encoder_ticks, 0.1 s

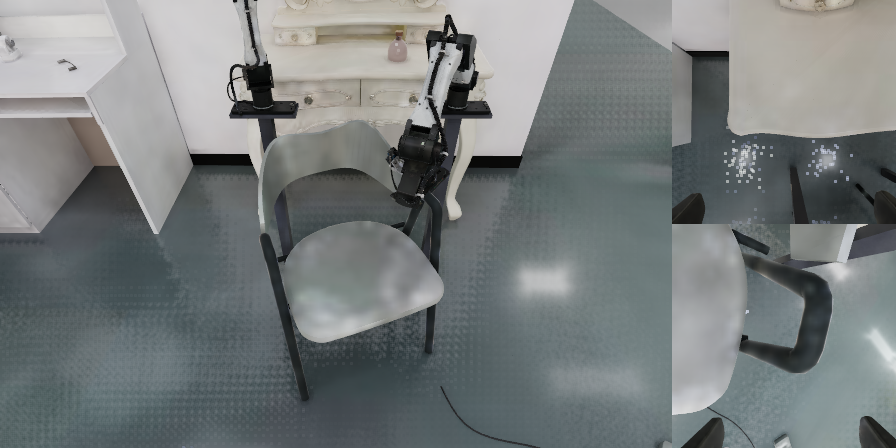R joints 158 148 108 -79 -3 115, -327 -178 -57, 44 -23 -87, 57 -67 47, 76. L joints 14 77 99 -83 6 11, 279 348 320, 49 1 -87, 1 -100 0, 94. Camera -1133 -3 597, 72 6 -69, 5 -100 -3
3848,3735,3271,1147,2017,3352,76,2204,2928,3178,1100,2119,2175,94

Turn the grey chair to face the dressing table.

3855,3765,3217,1133,2030,3400,76,2204,2928,3178,1100,2119,2175,94
